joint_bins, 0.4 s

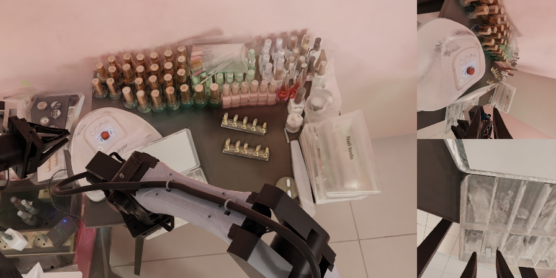R joints 54 132 105 -63 1 28, 259 126 26, 0 0 -100, 44 -90 0, 19. L joints 28 108 81 -52 58 -15, 400 282 166, 49 -69 -53, 32 -42 85, 12. Camera 42 36 823, 45 -4 -89, -9 -100 0

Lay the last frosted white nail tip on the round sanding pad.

128 128 128 128 128 128 56 128 128 128 128 128 128 34
